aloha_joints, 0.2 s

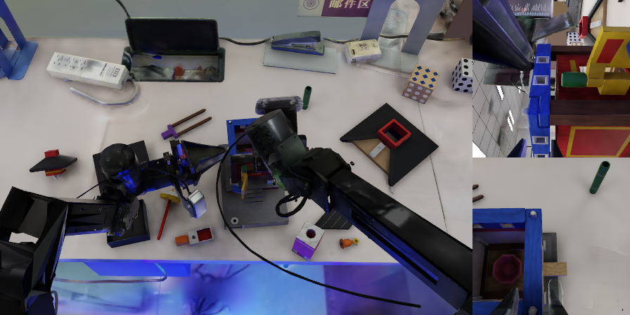R joints 40 102 83 -33 23 26, 406 -67 165, 67 6 -74, 7 -100 -1, 20. L joints -16 116 50 66 54 92, 406 37 142, 33 -94 -1, 1 1 -100, 19. Camera 0 -2 862, 48 1 -88, -1 -100 -1
[-0.287, 2.031, 0.881, 1.158, 0.949, 1.606, 0.22, 0.692, 1.777, 1.454, -0.581, 0.393, 0.460, 0.23]

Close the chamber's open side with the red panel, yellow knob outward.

[-0.263, 2.016, 0.847, 1.185, 0.980, 1.605, 0.21, 0.644, 1.752, 1.465, -0.648, 0.422, 0.525, 0.22]
